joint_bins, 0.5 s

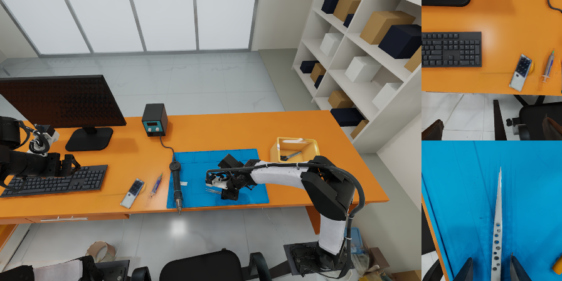R joints 45 113 70 -29 -10 -27, 272 -81 19, 9 35 -93, 96 -28 -1, 33. L joints 13 77 99 -86 7 12, 268 441 312, 46 -1 -89, -1 -100 0, 92. Camera -78 -3 806, 64 -4 -76, -8 -100 -1

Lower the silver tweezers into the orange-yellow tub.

128 128 128 129 128 128 95 128 128 128 128 128 128 255
